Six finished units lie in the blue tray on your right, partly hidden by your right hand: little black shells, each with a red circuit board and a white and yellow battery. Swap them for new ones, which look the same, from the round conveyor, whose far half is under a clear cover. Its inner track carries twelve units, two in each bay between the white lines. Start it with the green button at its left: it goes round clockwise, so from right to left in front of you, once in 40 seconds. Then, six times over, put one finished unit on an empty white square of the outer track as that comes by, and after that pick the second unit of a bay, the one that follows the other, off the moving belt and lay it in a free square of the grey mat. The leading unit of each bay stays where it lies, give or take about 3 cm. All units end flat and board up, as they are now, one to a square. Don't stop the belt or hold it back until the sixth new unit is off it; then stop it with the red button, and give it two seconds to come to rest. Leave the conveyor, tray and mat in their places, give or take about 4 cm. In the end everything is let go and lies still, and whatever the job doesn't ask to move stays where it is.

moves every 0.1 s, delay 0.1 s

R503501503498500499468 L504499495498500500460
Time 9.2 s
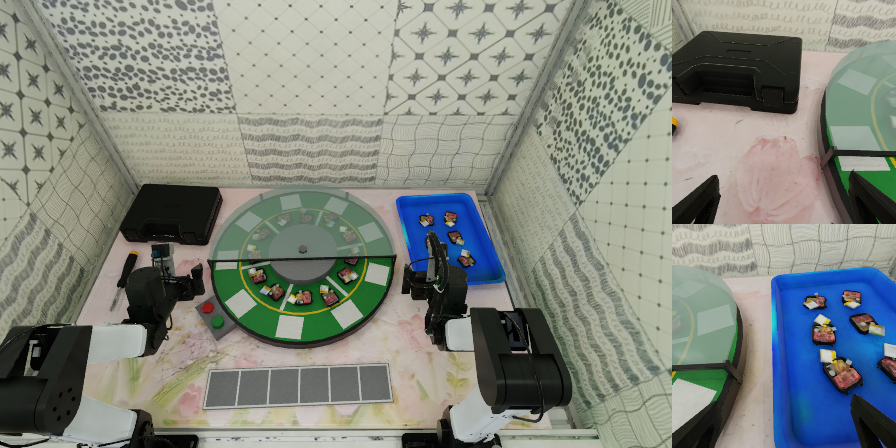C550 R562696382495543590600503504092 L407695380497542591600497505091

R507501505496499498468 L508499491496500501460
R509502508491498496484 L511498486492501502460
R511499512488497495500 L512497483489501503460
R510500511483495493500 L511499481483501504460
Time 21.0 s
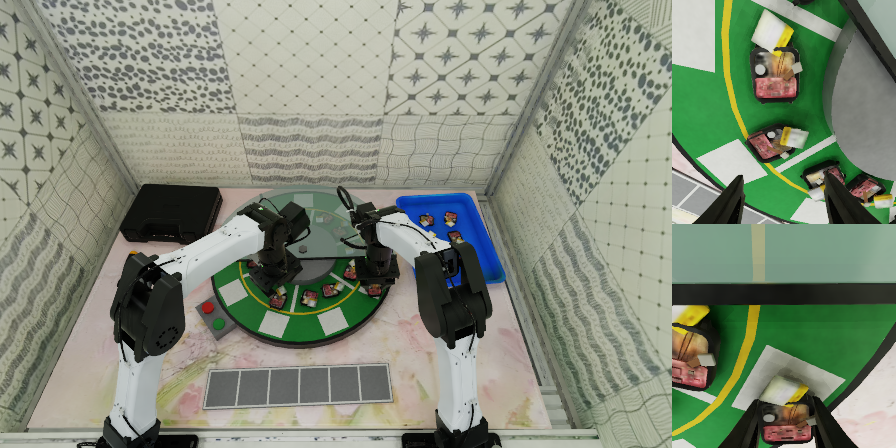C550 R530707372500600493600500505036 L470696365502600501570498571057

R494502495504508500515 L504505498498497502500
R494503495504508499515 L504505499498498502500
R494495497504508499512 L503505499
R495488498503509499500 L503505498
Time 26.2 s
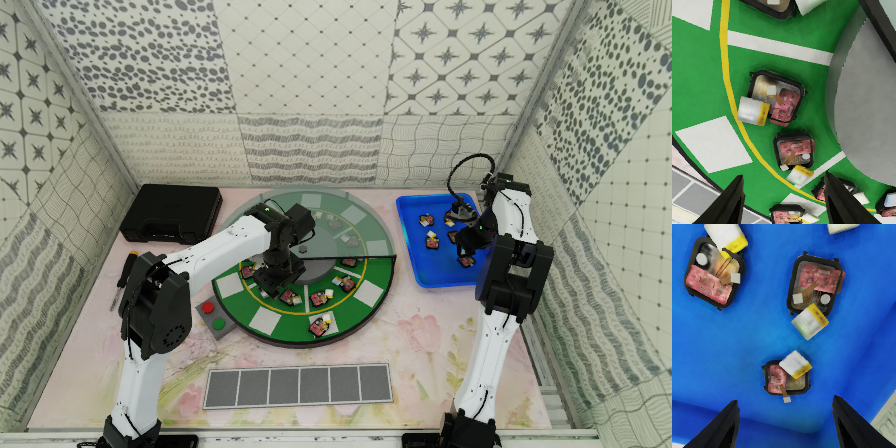C550 R597703400495600508590501543066 L471697365500600499568501574057

R500508500 L499508500
R501515500 L498515501500501500500
R502522499500501500500 L498521500
R503523499500502500500 L497524499
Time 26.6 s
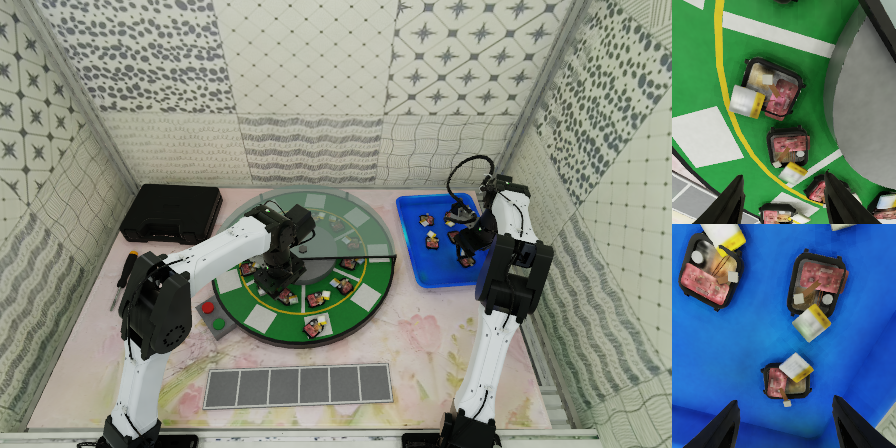C550 R597706399495600507590502543066 L472699365501600500568500573057

R503521501 L496522501500503500500
R503517503 L495519502500504500500
R502515503 L494516504500506499500
R502515502 L492515504500507500500
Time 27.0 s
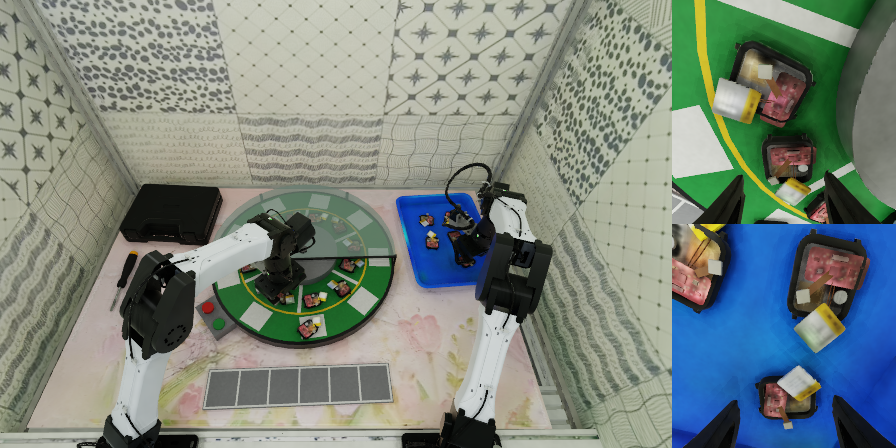C550 R598711399495600507591502542066 L471704365500600499569500572057

R501515501 L490516504500507500500
R501515500 L489516503500508500500
R501515500 L489516503500508500500
R500517498 L489515504500508500500
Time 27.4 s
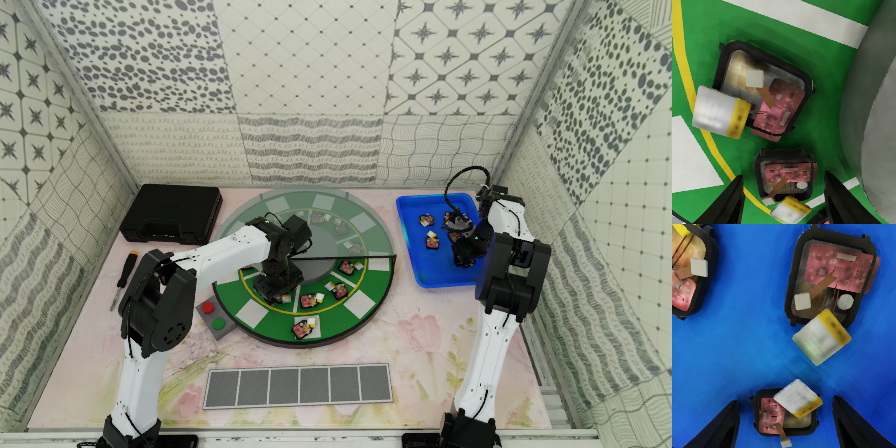C550 R598714399495600508591501542066 L470708366501600500574500567057

R500512498 L488511503499508501500
R500508498 L488506503499508501500
R500508498499502501460 L487506503499508501463
R500508498499502501460 L487506504499508501463
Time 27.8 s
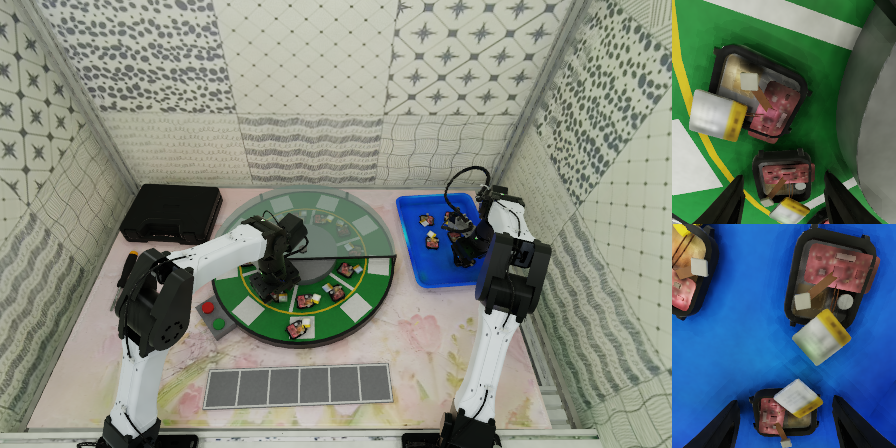C550 R598714400495600509591501542057 L468708367501600500579499561048

R499507497498502501477 L487506503499508501480
R499506497498502501483 L487505503499508501483
R499497497498502501483 L488495503499508501483
R499487497498501501483 L488485504499508501483
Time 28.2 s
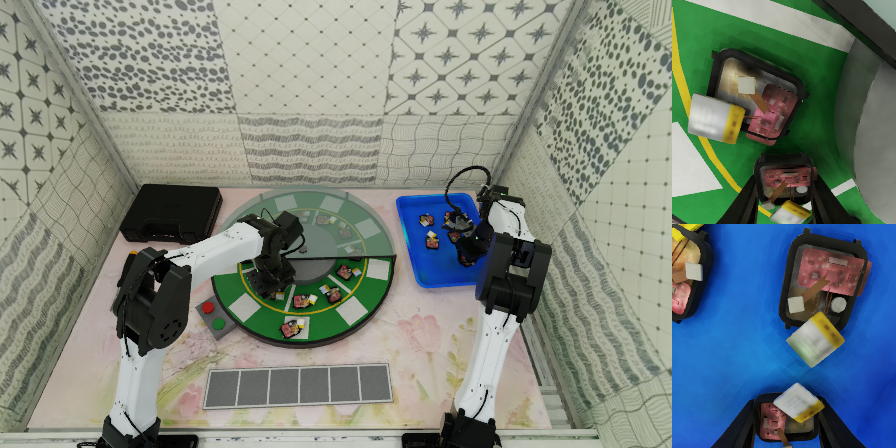C550 R598714400495599509591500542042 L466708368501600500584499555037

R499474497 L489473503499506501490
R499462498 L491461503500505500490
R499455498 L493456500499504500490
R499454496 L492454496
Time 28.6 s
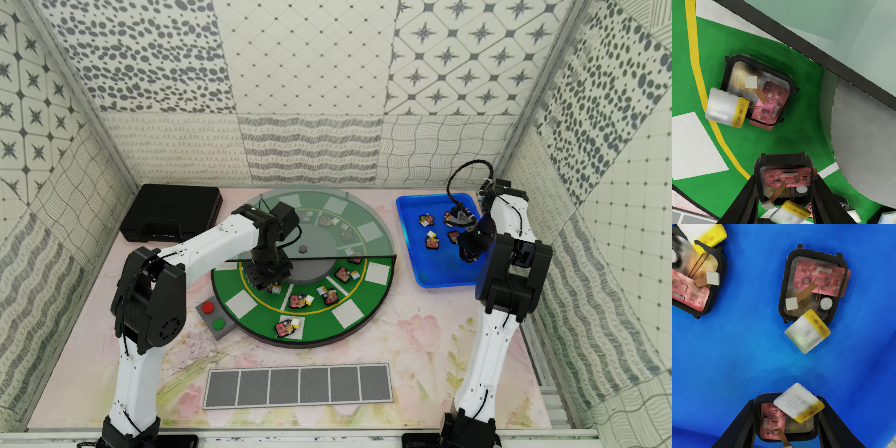C550 R598709400495600508591501542042 L464703370501600500586499550037

R498467493 L493465495
R498482492 L492479493
R497496490496501501490 L492489492
R498497493 L493491495
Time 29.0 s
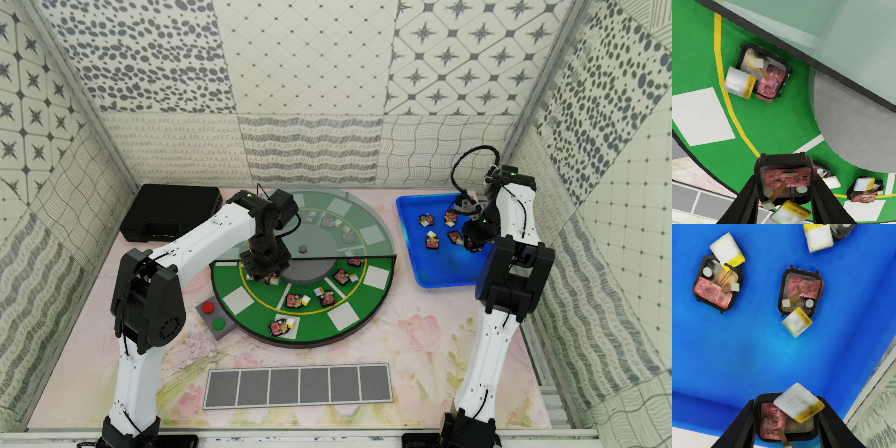C550 R599698401495599509591501542042 L464694370501600499587500548037

R500497496 L495491497
R500497497 L497491499
R500497498 L499491499
R500497499 L500492500
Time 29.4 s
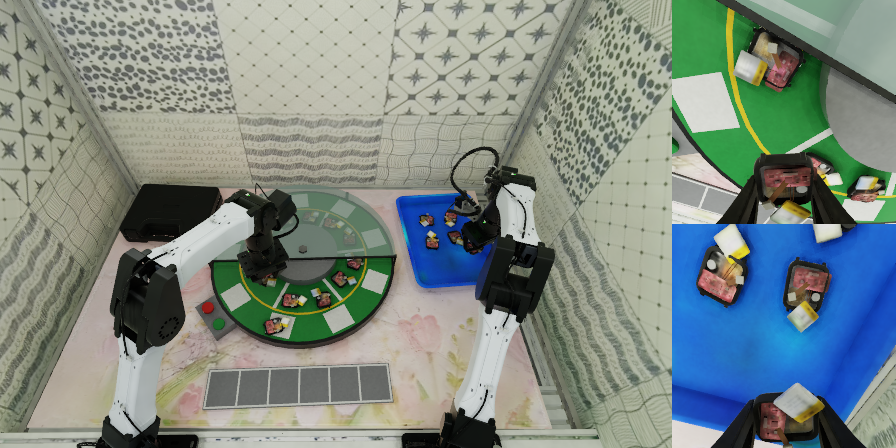C550 R598698400495600507591502542042 L462693369500600497588502548037

R501497500 L501494500
R501497501 L501498500
R501497501
R501497501
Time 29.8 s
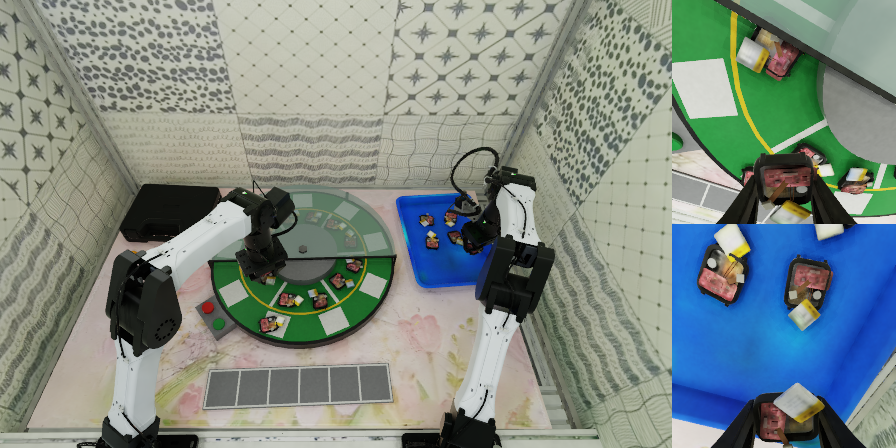C550 R598698399494600507591502541042 L462691369501600499588500548037

R501497501
R501497501
R501497501
R501497501
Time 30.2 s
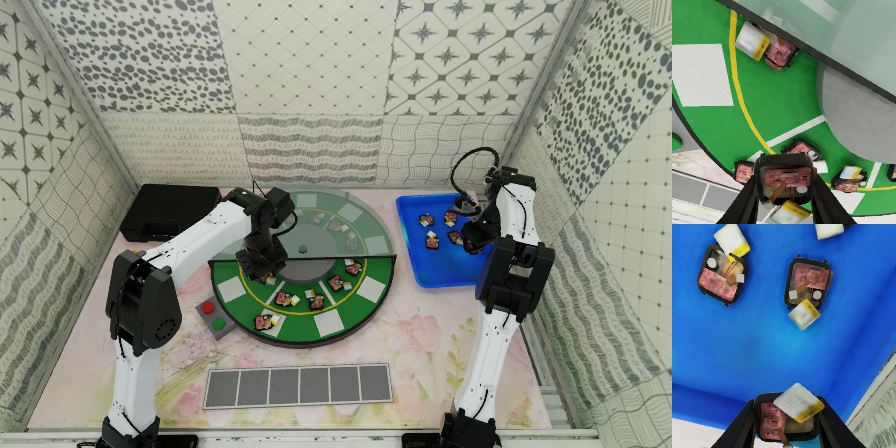C550 R598698399494600507591502541042 L462691369501600499588500548037

R501497501
R501497501
R501497501
R501498500
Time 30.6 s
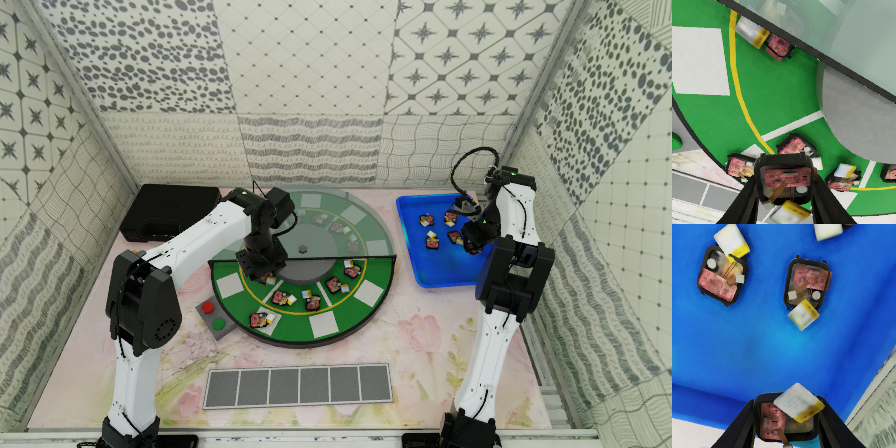C550 R598698400495600507591502541042 L462691369501600499588500548037

hold
hold
hold
hold
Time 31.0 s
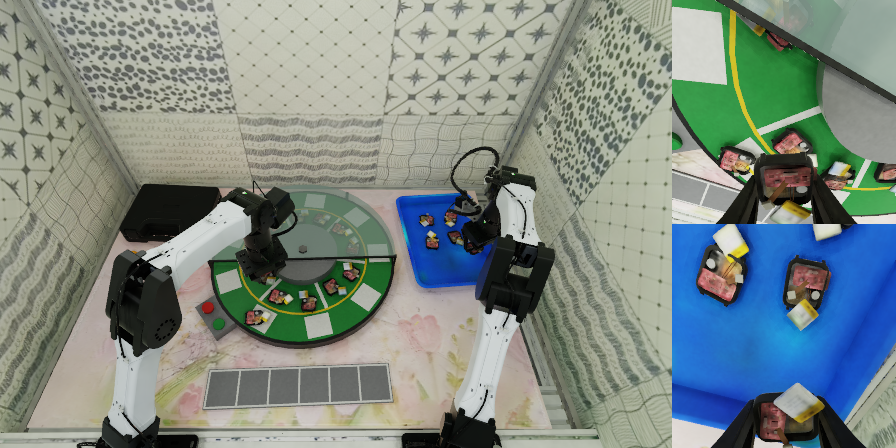C550 R598698400495600507591502541042 L462691369501600499588500548037

hold
hold
hold
hold
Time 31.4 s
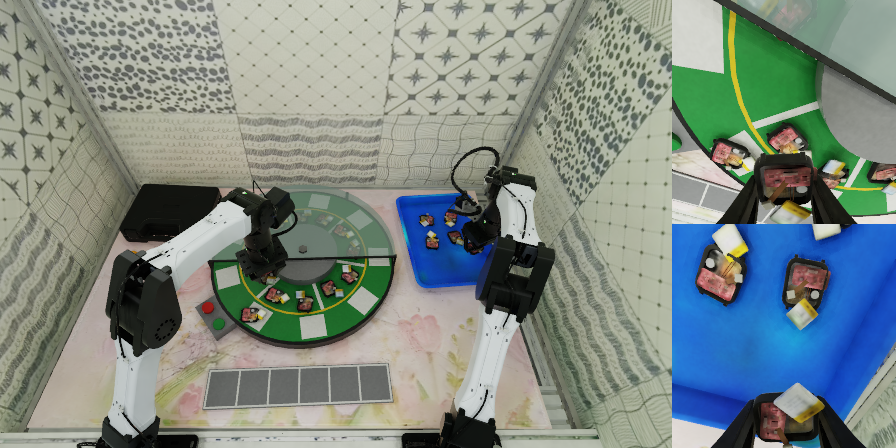C550 R598698400495600507591502541042 L462691369501600499588500548037

hold
hold
R493498498 L504502495
R487497496 L508502490500502500490
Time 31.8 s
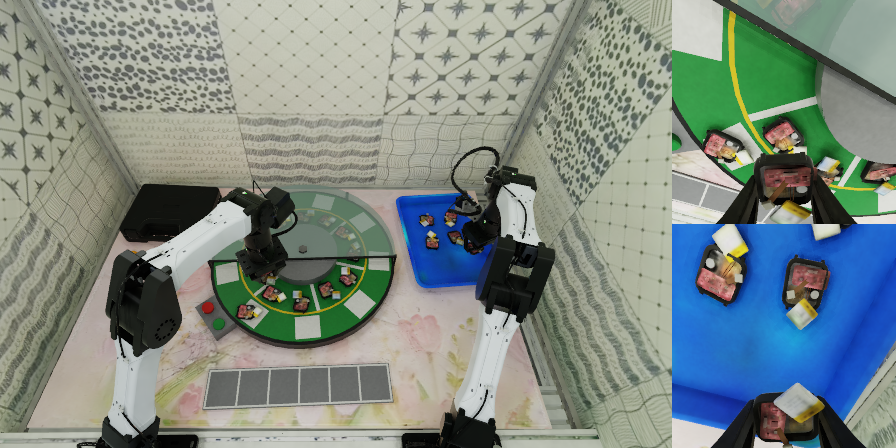C550 R598698400495600507591502541042 L462691370501600499588500548037

R477497492 L515503481500504501490
R470496492 L522501474500506500490
R462497492501498500490 L528498469502509499490
R460497494 L529497469503511499490
